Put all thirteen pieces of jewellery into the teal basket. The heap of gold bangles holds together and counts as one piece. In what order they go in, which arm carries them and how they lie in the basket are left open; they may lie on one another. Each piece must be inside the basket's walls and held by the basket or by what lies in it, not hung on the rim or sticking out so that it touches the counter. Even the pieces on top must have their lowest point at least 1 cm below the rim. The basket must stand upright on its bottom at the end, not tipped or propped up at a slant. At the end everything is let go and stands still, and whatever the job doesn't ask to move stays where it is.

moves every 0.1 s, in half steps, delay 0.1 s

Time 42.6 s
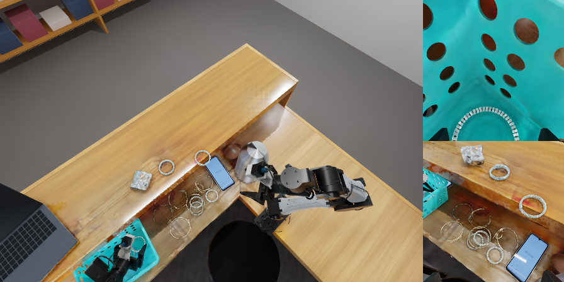C563 R526677304417552522526500596078 L419760260521565573596498474074

L503424475489496505500
L508422468487496504500
L517406466484496507500
L527396465482496507500
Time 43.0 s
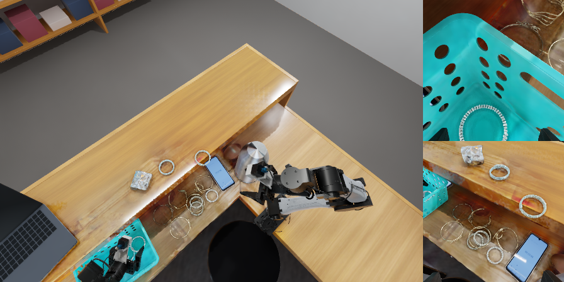C563 R526677304417552522526500596078 L421747258520567572597499474074

L551416484480500505500
L569442502479500504500
L580470514476500501500
L572486522479494501496
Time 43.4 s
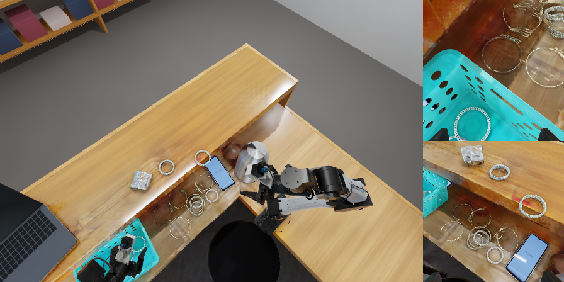C563 R526677304417552522526500596078 L429735257521571567595501470074

L559486532483490505500
L555488542487488510500
L525484534494486511500
L521484541498484513495
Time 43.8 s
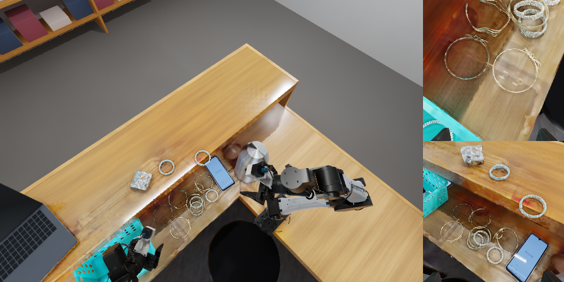C563 R526677304417552522526500596078 L445736261526578557593495464071

L523486550500484511495
L546488561500490511491
L525486551503488511493
L520484555504486513490
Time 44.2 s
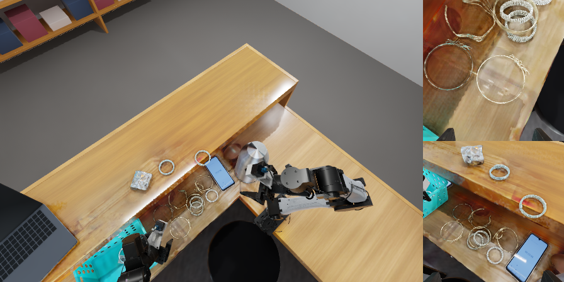C563 R526677304417552522526500596078 L454739265525582552593495463062

L526484561505486511490
L547488571503490511492
L529484558507490510500
L527482560507488510490
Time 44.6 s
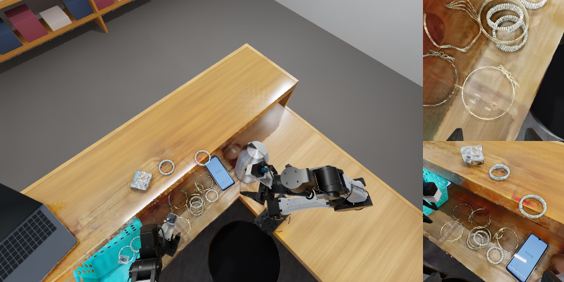C563 R526677304417552522526500596078 L462741271524585548592495462051

L533482563507488510495
L551486573507492510494
L537486559508492509500
L535486558508488509495
